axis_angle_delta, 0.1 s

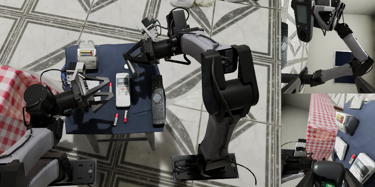R 351 0 122, -6 96 -27, 25 -25 -94, 48. L 219 67 177, 30 -96 -2, 5 -1 100, 92. Camera -43 -28 814, 36 0 -93, -4 -100 -1

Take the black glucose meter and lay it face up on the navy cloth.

right position: 0.3 -0.4 3.8; rotation: 0.71 0.23 -0.66 11.1; gripper: 2.6
left position: 3.4 0.0 0.7; rotation: -0.12 -0.99 0.00 2.0; gripper: 9.2
